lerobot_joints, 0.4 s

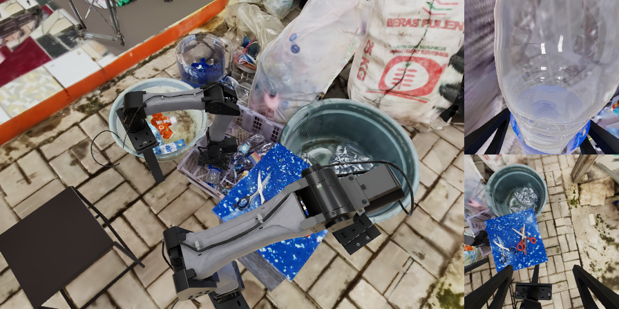R joints -12 76 98 -85 -5 -13, 271 -349 300, 46 0 -89, 3 -100 1, 92. L joints -21 181 75 15 1 -71, 243 217 -391, -3 0 -100, 76 -65 -3, 92. Camera -37 -421 926, 26 43 -87, 86 -50 0
{"right_j1.pos": -12.3, "right_j2.pos": 76.0, "right_j3.pos": 98.4, "right_j4.pos": -84.9, "right_j5.pos": -5.2, "right_j6.pos": -12.7, "right_grip.pos": 100, "left_j1.pos": -21.3, "left_j2.pos": 181.5, "left_j3.pos": 75.3, "left_j4.pos": 15.2, "left_j5.pos": 0.7, "left_j6.pos": -71.4, "left_grip.pos": 100}

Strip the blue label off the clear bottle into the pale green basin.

{"right_j1.pos": -12.3, "right_j2.pos": 76.0, "right_j3.pos": 98.4, "right_j4.pos": -84.9, "right_j5.pos": -5.2, "right_j6.pos": -12.7, "right_grip.pos": 100, "left_j1.pos": -21.3, "left_j2.pos": 181.7, "left_j3.pos": 75.6, "left_j4.pos": 16.2, "left_j5.pos": 0.3, "left_j6.pos": -71.4, "left_grip.pos": 84}
